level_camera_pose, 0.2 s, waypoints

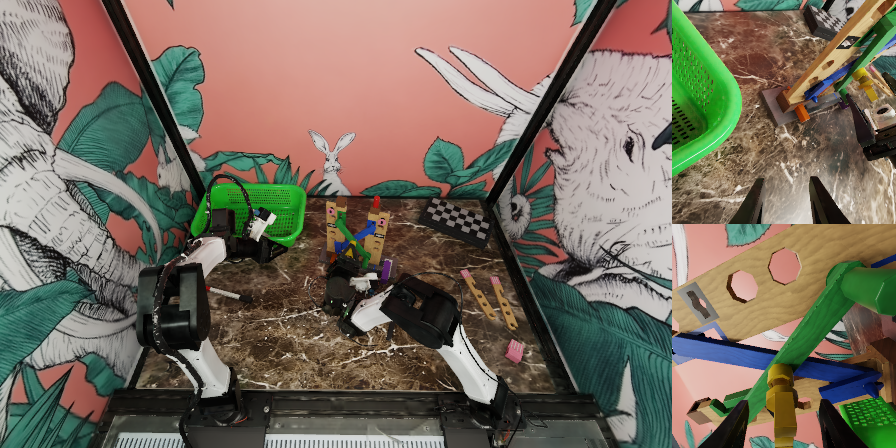R 41 742 515, 24 -3 97, -37 92 12, 50. L -159 737 521, 76 53 37, 63 -45 -64, 32. Camera 879, 1 77 64, 100 -1 0
R510686379524497597463592512050 L460684380576553537563455436032

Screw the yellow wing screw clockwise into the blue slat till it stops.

R511686377527498596462592512051
